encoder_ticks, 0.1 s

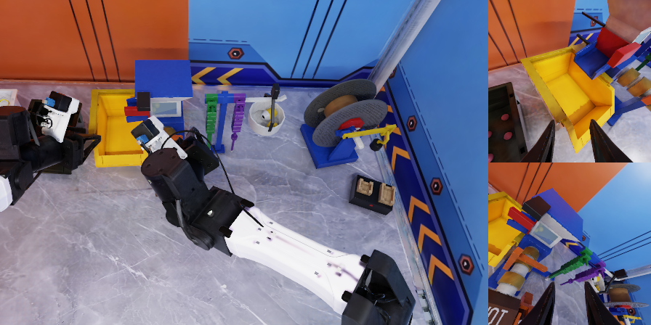R joints 51 102 81 -6 50 -23, 407 -7 253, 95 -4 -30, 18 -72 67, 36. L joints 0 104 67 1 34 10, 487 209 140, 67 -56 -50, -55 -82 18, 42. Camera 6 2 847, 50 -16 -85, -9 -99 14
2627,3210,2971,1979,2614,1792,36,2045,3231,2808,2064,2432,2159,42

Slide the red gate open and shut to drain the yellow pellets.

2647,3265,2994,2086,2665,1606,35,2074,3280,2848,2148,2615,2227,42
